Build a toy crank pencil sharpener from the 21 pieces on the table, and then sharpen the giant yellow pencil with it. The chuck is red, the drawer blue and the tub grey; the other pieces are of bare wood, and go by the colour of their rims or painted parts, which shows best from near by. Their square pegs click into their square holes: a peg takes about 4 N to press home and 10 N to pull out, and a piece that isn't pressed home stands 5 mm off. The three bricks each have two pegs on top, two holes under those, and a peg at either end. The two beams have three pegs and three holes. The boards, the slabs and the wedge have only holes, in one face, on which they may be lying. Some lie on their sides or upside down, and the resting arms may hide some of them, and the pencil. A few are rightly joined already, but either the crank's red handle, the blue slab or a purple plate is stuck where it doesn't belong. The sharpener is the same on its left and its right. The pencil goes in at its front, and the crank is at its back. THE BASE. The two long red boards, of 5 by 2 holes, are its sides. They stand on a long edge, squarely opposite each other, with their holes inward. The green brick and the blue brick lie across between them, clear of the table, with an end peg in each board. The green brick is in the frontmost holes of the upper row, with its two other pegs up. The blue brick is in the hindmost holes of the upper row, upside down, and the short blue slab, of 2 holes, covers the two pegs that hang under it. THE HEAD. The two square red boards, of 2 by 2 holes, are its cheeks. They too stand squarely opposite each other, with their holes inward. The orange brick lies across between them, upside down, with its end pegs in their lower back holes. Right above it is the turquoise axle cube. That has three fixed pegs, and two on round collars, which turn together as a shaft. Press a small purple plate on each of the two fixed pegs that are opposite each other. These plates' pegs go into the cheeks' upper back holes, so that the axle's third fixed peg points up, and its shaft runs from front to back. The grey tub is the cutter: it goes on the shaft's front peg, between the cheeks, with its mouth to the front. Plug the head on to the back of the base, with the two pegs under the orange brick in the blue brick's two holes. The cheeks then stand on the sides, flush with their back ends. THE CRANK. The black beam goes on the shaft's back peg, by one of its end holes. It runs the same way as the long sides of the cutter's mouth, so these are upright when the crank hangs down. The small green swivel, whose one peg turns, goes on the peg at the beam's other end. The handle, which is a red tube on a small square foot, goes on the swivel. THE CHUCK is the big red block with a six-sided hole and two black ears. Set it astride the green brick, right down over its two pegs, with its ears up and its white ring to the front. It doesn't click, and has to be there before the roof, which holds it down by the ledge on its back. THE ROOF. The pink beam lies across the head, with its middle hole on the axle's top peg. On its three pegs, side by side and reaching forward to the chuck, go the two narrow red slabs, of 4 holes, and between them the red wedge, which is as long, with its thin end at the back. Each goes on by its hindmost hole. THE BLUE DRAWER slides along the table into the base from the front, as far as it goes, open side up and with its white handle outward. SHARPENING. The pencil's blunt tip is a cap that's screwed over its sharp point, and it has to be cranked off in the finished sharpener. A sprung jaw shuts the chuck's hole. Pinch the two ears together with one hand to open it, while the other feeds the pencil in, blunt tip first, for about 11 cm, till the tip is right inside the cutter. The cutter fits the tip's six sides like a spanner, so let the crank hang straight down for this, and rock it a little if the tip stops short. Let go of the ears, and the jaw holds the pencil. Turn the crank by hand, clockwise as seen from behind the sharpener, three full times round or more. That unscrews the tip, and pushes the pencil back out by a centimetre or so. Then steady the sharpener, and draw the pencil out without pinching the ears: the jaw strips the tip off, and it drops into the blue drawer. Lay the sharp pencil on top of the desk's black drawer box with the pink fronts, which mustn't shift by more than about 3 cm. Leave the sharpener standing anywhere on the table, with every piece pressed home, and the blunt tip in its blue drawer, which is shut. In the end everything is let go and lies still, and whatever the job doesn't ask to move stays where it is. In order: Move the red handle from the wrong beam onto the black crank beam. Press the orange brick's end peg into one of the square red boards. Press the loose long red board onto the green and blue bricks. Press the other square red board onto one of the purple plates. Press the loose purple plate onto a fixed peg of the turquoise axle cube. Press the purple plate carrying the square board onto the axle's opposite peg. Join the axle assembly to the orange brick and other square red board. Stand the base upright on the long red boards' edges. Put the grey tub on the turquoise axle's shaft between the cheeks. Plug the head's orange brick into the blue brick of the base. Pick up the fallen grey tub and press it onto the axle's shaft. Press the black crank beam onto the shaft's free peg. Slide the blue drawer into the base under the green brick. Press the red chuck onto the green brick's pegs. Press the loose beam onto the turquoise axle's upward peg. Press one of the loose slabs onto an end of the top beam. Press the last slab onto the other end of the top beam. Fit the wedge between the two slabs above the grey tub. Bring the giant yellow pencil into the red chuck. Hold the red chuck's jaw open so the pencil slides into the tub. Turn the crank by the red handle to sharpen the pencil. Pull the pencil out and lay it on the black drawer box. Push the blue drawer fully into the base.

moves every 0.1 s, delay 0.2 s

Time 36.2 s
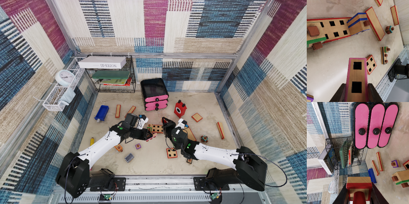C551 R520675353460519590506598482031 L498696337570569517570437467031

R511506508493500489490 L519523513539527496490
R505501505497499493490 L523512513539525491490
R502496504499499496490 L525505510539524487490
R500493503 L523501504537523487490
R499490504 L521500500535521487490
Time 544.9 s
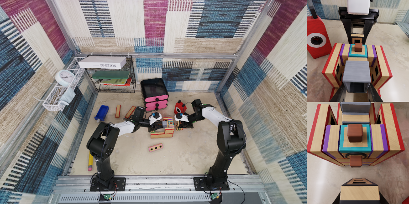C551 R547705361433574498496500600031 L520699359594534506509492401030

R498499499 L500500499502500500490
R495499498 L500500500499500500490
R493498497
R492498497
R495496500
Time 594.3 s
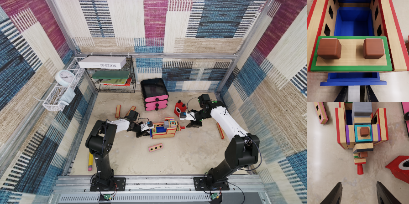C551 R558688356456589511501488599053 L497724356572569503510495401022

L499503507
L499503507
L499503507
L499503505
L500502503
L500500502
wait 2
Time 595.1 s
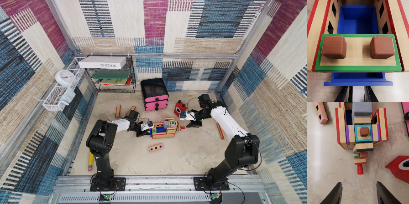C551 R558688356456589511501488599053 L497725357571570505511496401022

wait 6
L502501500
L504501501500500499500
L508501501
L510501501
L510500501
L508500501
L504500501
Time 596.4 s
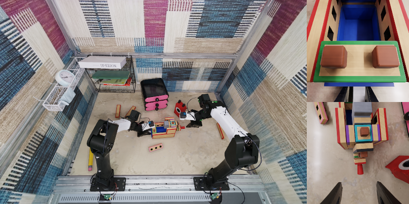C551 R558688356456589511501488599053 L499725358571570505510497401022

L504501501
L503500500
L503500500
L503500500
L503500500
L503500500
L503500500
L503500500
L502500500
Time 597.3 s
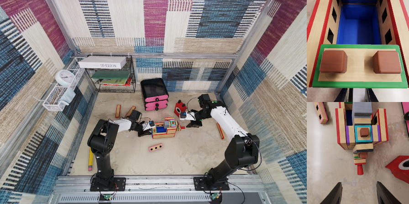C551 R558688356456589511501488599053 L500725358571570505511496401022

hold
hold
hold
R502499513500512502500 L501500500500500499513
R505498526501525504500 L501500500500500499513
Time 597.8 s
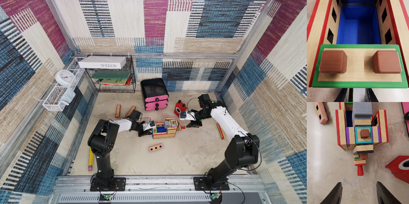C551 R558688356456589511501488599053 L500725358571570506511497401022

R511494545501544509500 L500500499500500500508
R517490559502558514500
R519483565503562519500 L493494498
R518477566505561523500 L486487498
R511482557506548521500 L475476498500499502500
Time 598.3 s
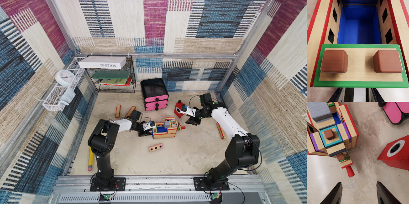C551 R562689366457586526539492592053 L501725358571570506511497401034

R505490549505537518500 L466465498500498503500
R498499538505523512500 L456452502503493509500
R494508531504514507500 L451445505505490515500
R496511522502508503500 L455452501504489517500
R496509514502505501500 L457463497502489518500
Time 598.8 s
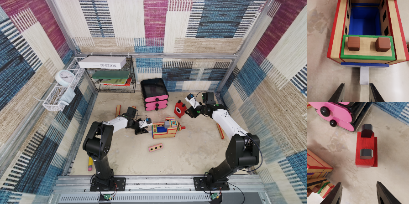C551 R566686382460577550579501561053 L493716361568572510516499401034

R498502510503503500500 L463479491499491515500
R499499508504502500500 L467487489497492513500
R500495507504502500500 L475491491498494509500
R501491506504502500500 L481491494499496506500
R501491506504502500500 L486491495500497504500
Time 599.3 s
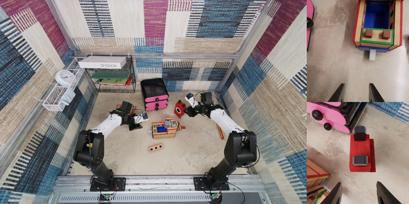C551 R565689385461577551582503558053 L483704362555581520524507403034

R501492506504501500500 L487491496500497503500
R501492506504501500500 L488490497501498502500
R500492506504501500500 L489490497
R500491506504501500500 L490490498
R500492506504501500500 L490490498
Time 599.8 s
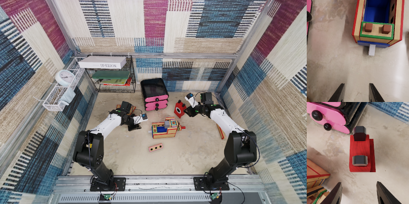C551 R565689385461577551582503557053 L481705362552583519525507403034

R500492506504501500500 L490490498
R500491506504501500500 L490490498
R501491506504501500500 L490490498
R500491506504501500500 L490490498
R500492506504501500500 L492491498
R501492506504501500500 L495494498
R500492506504501500500 L498498498
R500492506504501500500 L498500499
R501492506504501500500 L499500499
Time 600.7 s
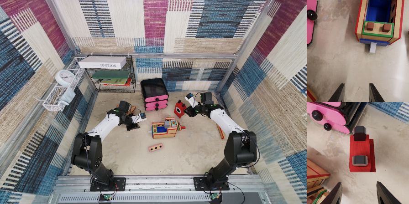C551 R565689385461577551582503557053 L479702361552583522527508404034

R500492506504501500500
R500491506504501500500
R496495511505500500500
R492499516506500499500
R489504520506500499500
R487509523506500500500
R489510524505501500500
